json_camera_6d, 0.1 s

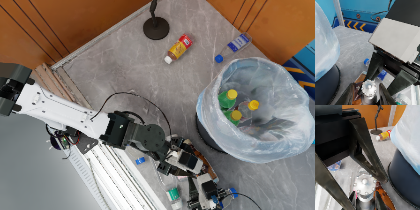R 103 190 577, -31 -77 56, 95 -31 10, 29. L 103 173 547, 85 50 17, -45 85 -28, 38. Camera 747, 0 -30 -96
{"right": {"position": [0.103, 0.190, 0.577], "rotation": [-0.095, -0.560, -0.823, 0.946, -0.307, 0.100], "gripper": 0.029}, "left": {"position": [0.103, 0.173, 0.547], "rotation": [0.283, -0.159, -0.946, -0.449, 0.850, -0.277], "gripper": 0.038}}

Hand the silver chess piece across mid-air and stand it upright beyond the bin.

{"right": {"position": [0.104, 0.190, 0.577], "rotation": [-0.094, -0.561, -0.823, 0.947, -0.306, 0.101], "gripper": 0.022}, "left": {"position": [0.092, 0.172, 0.551], "rotation": [0.298, -0.145, -0.943, -0.464, 0.842, -0.276], "gripper": 0.038}}
